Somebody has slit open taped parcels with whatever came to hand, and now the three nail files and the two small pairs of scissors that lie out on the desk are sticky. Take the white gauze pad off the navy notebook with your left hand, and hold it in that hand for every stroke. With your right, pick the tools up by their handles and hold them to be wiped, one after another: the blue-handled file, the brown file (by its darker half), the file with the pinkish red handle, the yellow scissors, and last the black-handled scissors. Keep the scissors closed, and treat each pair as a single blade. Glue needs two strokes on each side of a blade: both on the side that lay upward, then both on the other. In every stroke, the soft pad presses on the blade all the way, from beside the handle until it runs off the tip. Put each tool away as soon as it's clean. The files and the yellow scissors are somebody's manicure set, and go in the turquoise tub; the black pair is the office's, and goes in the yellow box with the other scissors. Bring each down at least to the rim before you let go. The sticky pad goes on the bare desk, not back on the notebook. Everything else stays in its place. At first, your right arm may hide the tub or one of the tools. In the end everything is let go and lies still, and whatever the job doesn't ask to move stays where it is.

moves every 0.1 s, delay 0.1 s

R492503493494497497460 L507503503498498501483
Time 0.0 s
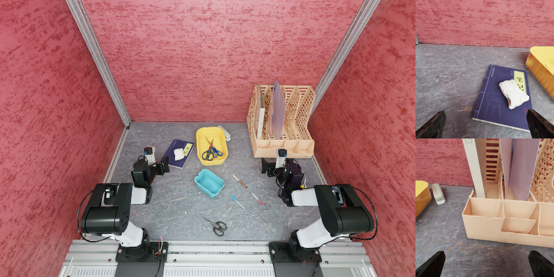C549 R583685384489529595599497512092 L441688385512530595599490491093

R484505485489493495460 L513506506496495502483
R478505478484490492460 L519508509494492502491
R473503475482487491479 L520509512493490502500
R472509474478486489489 L516511513492487503500
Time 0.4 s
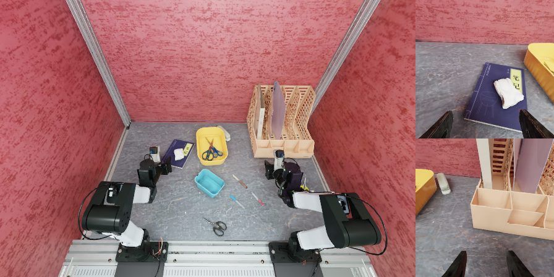C549 R579686380486538591598494518038 L447689386510533594599491492076

R472515471475486489500 L514513512491485503500
R472519468474486488500 L513515511490484504500
R473519465473486488500 L513515510490484504500
R475516465474486488500 L512515510490484504500
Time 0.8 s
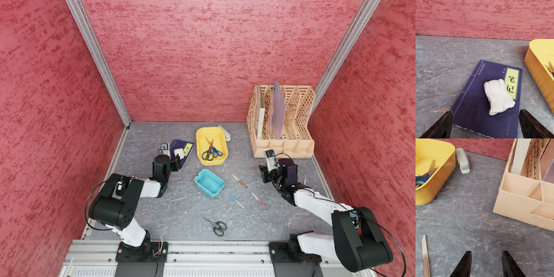C549 R568689372477561576593491535032 L456692391499541591600495503076

R476513465475487488500 L512516509490484504500
R477512465476487488500 L511516508491484504500
R478512464476487488500 L510516506491485504500
R478515463475487487500 L502513502493488504500
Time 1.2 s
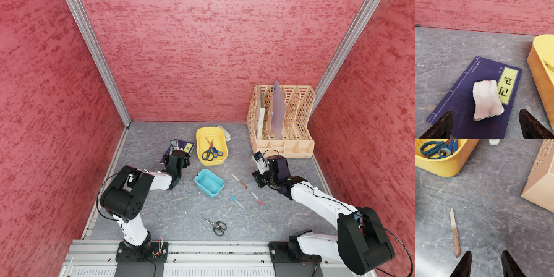C549 R559691365474576560587491549032 L463695394490547588599498512076

R477516461476488487500 L495509499495491503500
R476516460478489488500 L491506497497494502500
R477515460480490489500 L494504498498496502500
R480513464483493491500 L496503499499497501500
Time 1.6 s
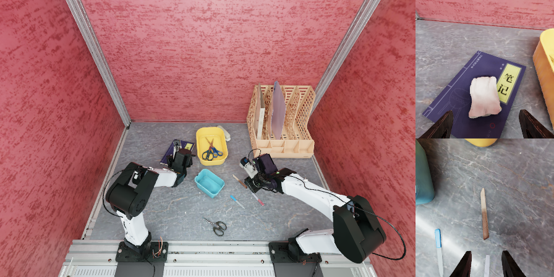C549 R548696353476591535576495565032 L464697394484550585598501518076

R483510469486496493500 L497502499499497501500
R486507475490498494500 L497502500
R493503484493500496500 L498501501
R494502488495501497500
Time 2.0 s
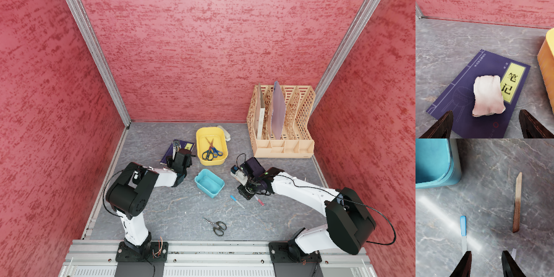C549 R543699346479595523572499570032 L463697394481550584598502521076

R494501490496501497500
R492501490497500498500
R492501491497500498500
R494500493498501498500
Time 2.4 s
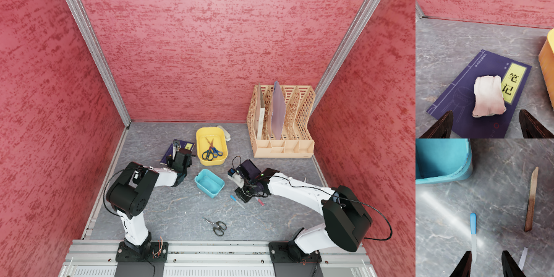C549 R540700343480596520571500570032 L462697394481551584598502521076

R495500493498501498500
R494500493498500498500
R495500494
R496500496
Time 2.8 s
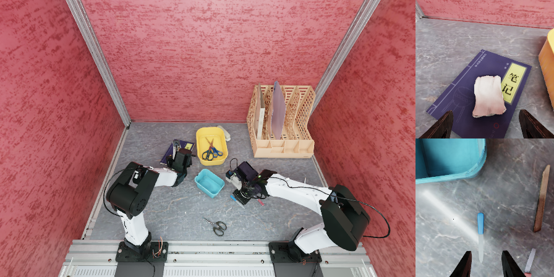C549 R538701341481596518570500571032 L462698394481551584598502521076

R499498498
R500498499
R500497499
R500497499
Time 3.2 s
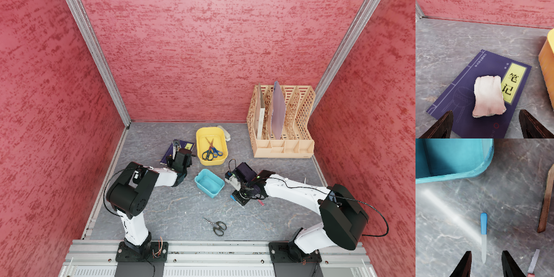C549 R538702340481597518570501571032 L462698394481551584598502521076

R500497499
R500498499
hold
hold
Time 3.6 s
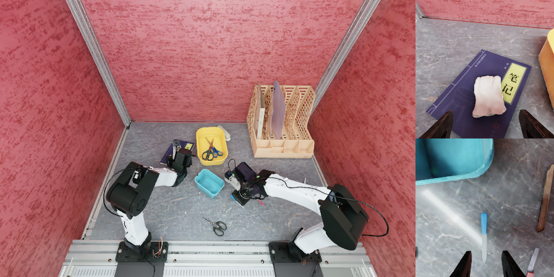C549 R537701340482597518571500571032 L462698394481551584598502521076

hold
hold
hold
hold
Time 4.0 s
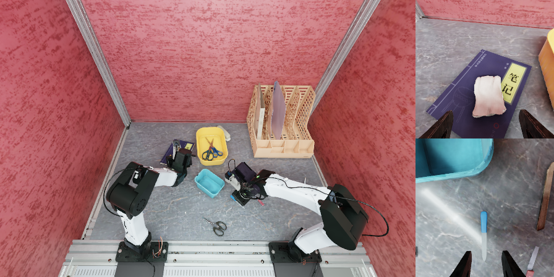C549 R538701340483597518571500570032 L462698394481551584598502521076

R494508504501500502500 L500509507500502500500
R490515507503500503500 L499517514500504500500
R490514507503500504500 L500516513500505500500
R492517506504500504500 L499515512501505500500
R494517504503501504500 L502509512503504499500
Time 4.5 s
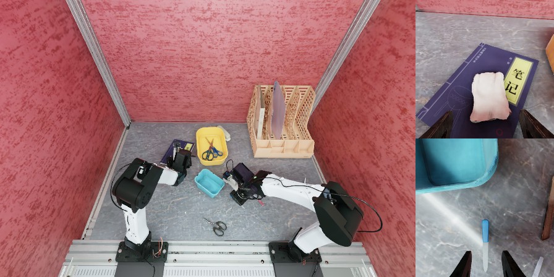C549 R535704341481596519571500571032 L462704396481553583598503520076

R495518503503500503500 L503508512503504499500
R496517502502500502500 L502509510503503499500
R498514502 L501506509503503499500
R499513501 L501504508503502498500
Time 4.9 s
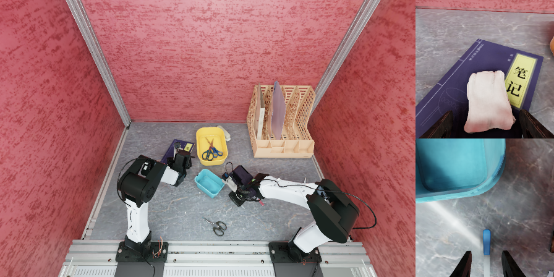C549 R534708342479596521571500571032 L462708398483552583598503518076

R500512500 L501504507502502499500
R501513500 L500504504
R502513499 L500504501
R502514499 L499504500
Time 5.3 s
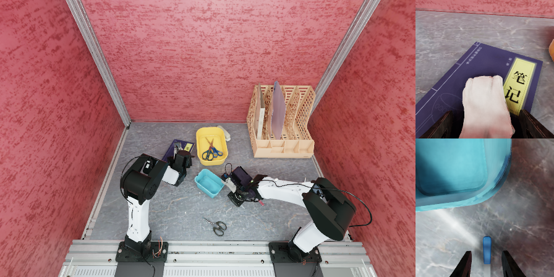C549 R533711343478595521571500571032 L462709401484550585598501518076

R503511498 L499503499
R502508499 L499503499
R502506498 L499504499
R503506497 L499504499
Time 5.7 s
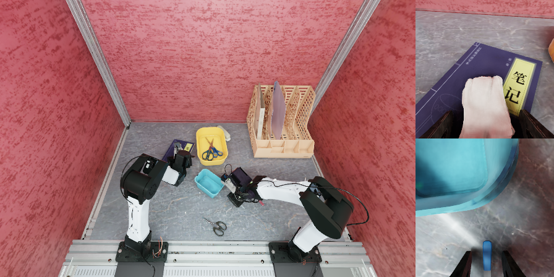C549 R533712343478595522571500571032 L462709401485550585599501517076

R504506497 L499503498
R504506497 L499503498
R504506496 L499503497
R505506496 L499503497
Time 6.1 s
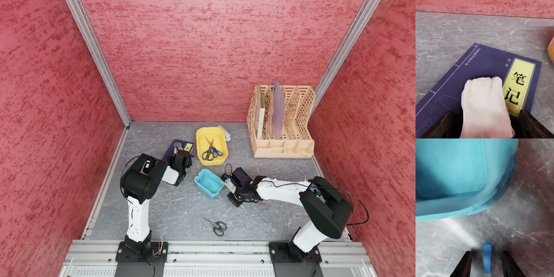C549 R533712343477595523571500571032 L462709401485550585599501516076

R505506495 L499503497
R505506495 L499503497
R506506495 L499503498
R506506495 L499503498
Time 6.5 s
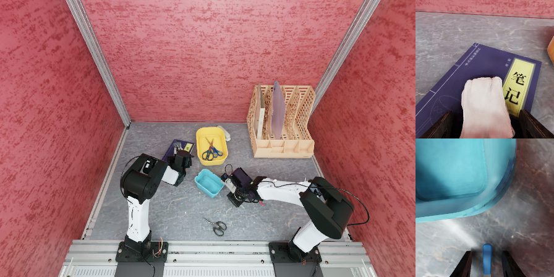C549 R532712344476594524571500571032 L462709401486550585599501516076

R506506495 L499503498
R506506495 L499503498
R505506495498500498468 L499503498499500500460
R506506495498500498468 L499503498499500500460
R506506495498500497487 L499503498499500500460
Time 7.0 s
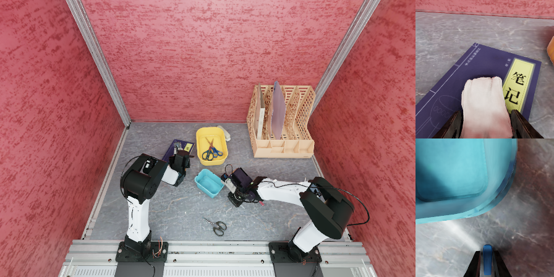C549 R532712344476594524571500571010 L462709401486550586599501516048

R507504494497500497495 L500503498499500500462
R507504494497500497495 L501503498499500500463
R507503494497500497495 L501503499499500500463
R507503494497500497495 L501503499499500500463
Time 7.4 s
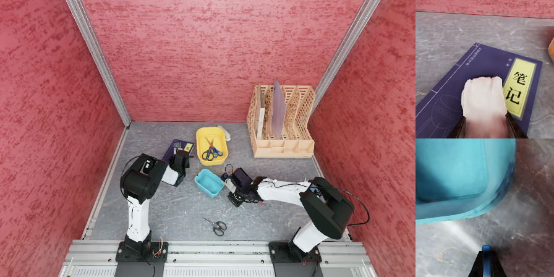C549 R532712344476594524571500571006 L462709401485550586599501516038

R508494493497507497495 L503491496498501497490
R510484492497514498495 L506480493496501493490
R511484492497520498495 L509468489495502490490
R510484495499524499495 L512456488495502486490
R506485500501527500495 L516447489497502482490
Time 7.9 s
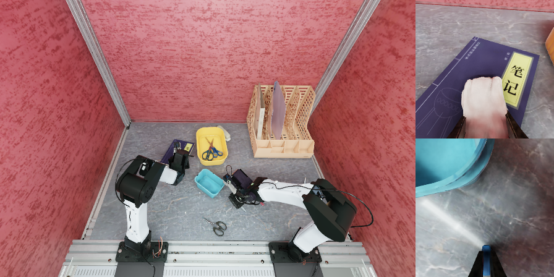C549 R535711341482596523579500562006 L463707397489556582599499514038

R504487502502528501495 L519443490498502479490
R503487504503529502495 L523443489498503476490
R502486505504530502495 L526444488497503474490
R502486506504530502495 L528449485497503473490
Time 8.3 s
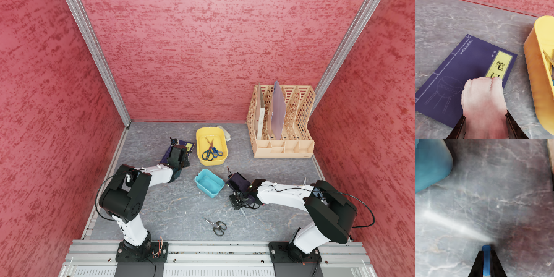C549 R538711339490596526591499540006 L467697391501564577598484513038

R501486506504530502495 L529452483496503472490
R502487507504530502495 L530456482496503471490
R503489505503530501495 L531456482496503470490
R504492504503530501495 L532455483497504470490
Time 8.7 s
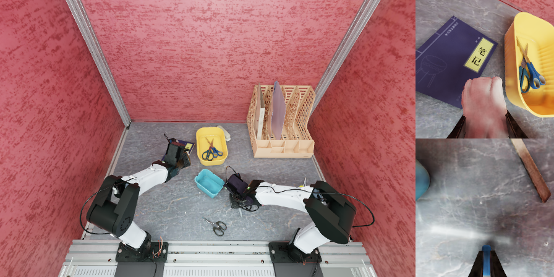C549 R538710338497596529599499514006 L473691384518570569592463514038

R505493503502530500495 L533453483498504469490
R505492503502530500495 L533453482498504469490
R505492503503530500495 L533454481498504469490
R505491503503530500495 L532457479497504470490
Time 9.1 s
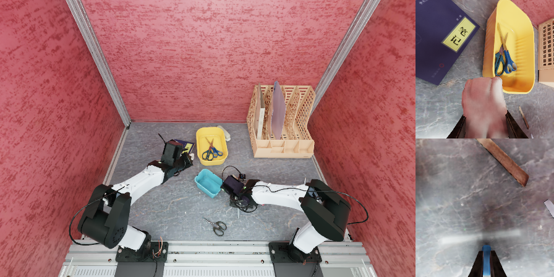C549 R540710338505596529599499487006 L481685377537569562580442516038

R506492502503530499495 L532460476496504470490
R507492502502530499495 L532459476496504470490
R507492501502529498495 L532458476496504470490
R508494500502528498495 L532455478497504469490
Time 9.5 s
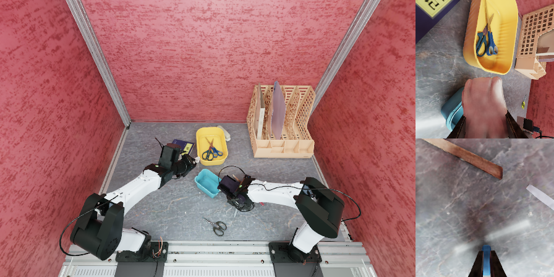C549 R541710337512595527591500460006 L488681368555564554564427523038

R508495500502527498495 L532453479498505469490
R507495501502519498495 L525456488502504475490
R505498502502514498495 L524455490503503477490
R503499503502511498495 L523455492504503478490
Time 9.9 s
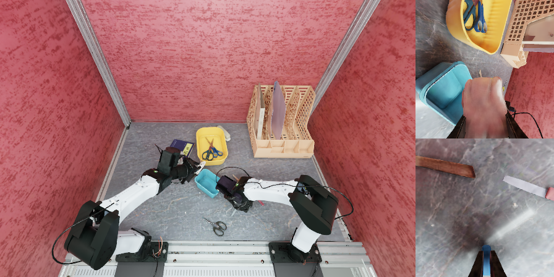C549 R542711336519595523579499439006 L495677361570555546546417531038

R502501504502509498495 L522456490505503478490
R502500504502506498495 L518458494506502481490
R502500503501504498495 L516459496507502483490
R502499502501502498495 L514459497508502484490
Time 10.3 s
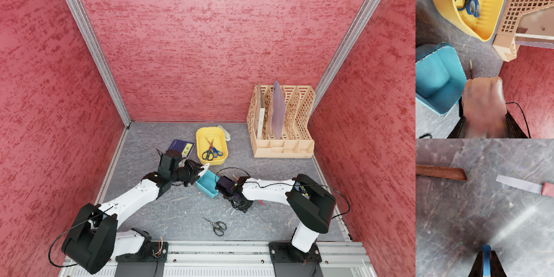C549 R543712336520595523575500434006 L499675357576549543537414534038

R502499502 L514459497508502485490
R502499502 L513460496508502485490
R502499502 L513460497508502486490
R502499501 L512461496508502486490
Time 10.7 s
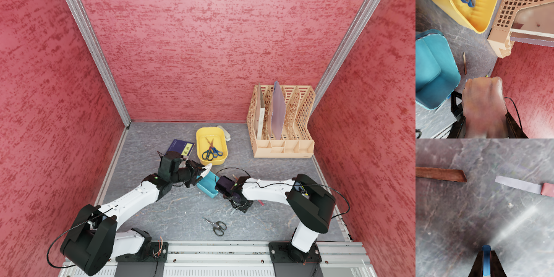C549 R543712337521595524574500433006 L502673355580544541529412537038

L511462498508501487490
L509464499509501489490
L507464501510501490490
L506465502511501492490
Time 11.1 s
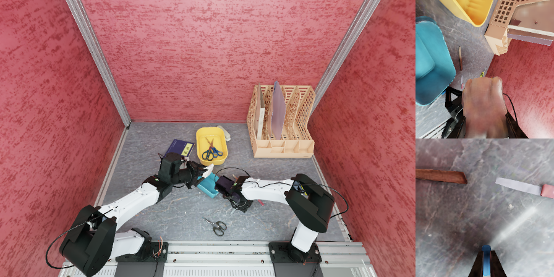C549 R543712337522595524574500433006 L503672354582541540525411539038

L505466502511501492490
L505467502511501493490
L505470502510501493490
L504479502507501495490
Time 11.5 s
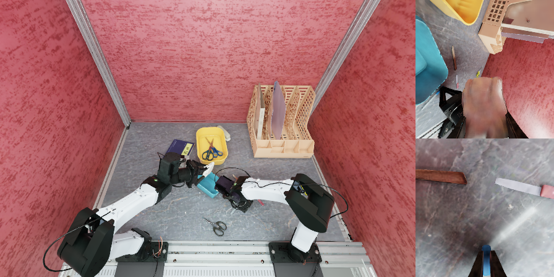C549 R543712337522595524574500433006 L504667354583536542522409534038

L503488502504501497490
L501494502
L501497501
L500498501
